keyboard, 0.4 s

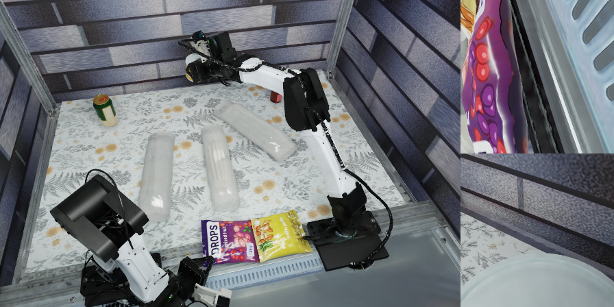R -111 653 947, -58 46 67, 76 0 65, 74. L -52 826 333, 56 38 74, -23 93 -30, 9. Camera 851, 0 76 65, 100 0 0

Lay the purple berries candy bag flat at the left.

R> a41 f33 s13 k1 q3 l1 x13 L> r1 x9
